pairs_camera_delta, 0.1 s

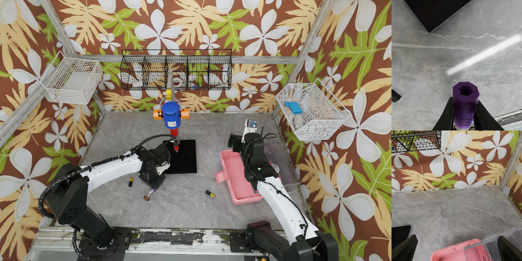R 207 20 792, 6 -51 86, 99 10 -1, 94. L -184 252 838, 2 65 76, 85 39 -35, 25. Camera 871, 0 -64 -77

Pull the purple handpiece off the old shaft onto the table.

R: position x=+0 y=+0 z=+0 | L: position x=-8 y=+25 z=+20 rotation rx=-2.3 ry=-2.3 rz=+1.2 grip=-13
